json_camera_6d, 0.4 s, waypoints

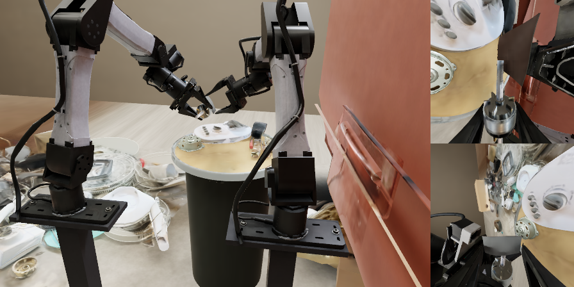R -4 -130 995, -82 37 43, 50 83 24, 59. L -34 -96 935, 77 60 23, 64 -69 -35, 42. Camera 404, 0 -92 -38
{"right": {"position": [-0.004, -0.130, 0.995], "rotation": [0.274, -0.410, 0.870, 0.499, 0.834, 0.235], "gripper": 0.059}, "left": {"position": [-0.034, -0.096, 0.935], "rotation": [0.054, -0.419, 0.906, 0.636, -0.685, -0.355], "gripper": 0.042}}

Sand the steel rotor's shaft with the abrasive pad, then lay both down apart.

{"right": {"position": [-0.014, -0.107, 0.989], "rotation": [0.254, -0.405, 0.878, 0.506, 0.830, 0.237], "gripper": 0.018}, "left": {"position": [-0.031, -0.096, 0.930], "rotation": [0.069, -0.408, 0.911, 0.628, -0.692, -0.357], "gripper": 0.000}}
